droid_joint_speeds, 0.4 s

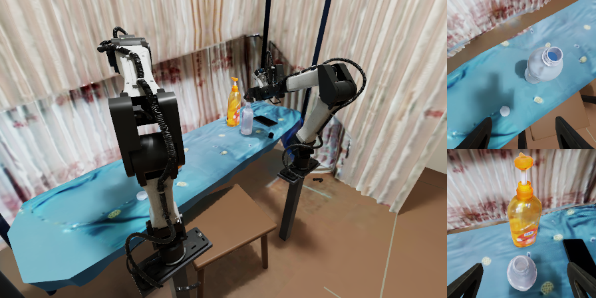R joints -17 66 43 -2 -11 -3, 373 -397 673, 90 -10 -41, -12 -99 -2, 93. L joints -19 73 89 -71 4 3, 283 201 755, 52 -26 -82, -41 -91 3, 71. Camera -357 444 1017, 64 -57 -52, -66 -75 0

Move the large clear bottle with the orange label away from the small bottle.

[0.10, 0.17, 1.18, -1.62, 0.18, 0.04, 0.00, -0.33, 0.14, -0.21, 0.48, -0.09, -0.04, 0.26]
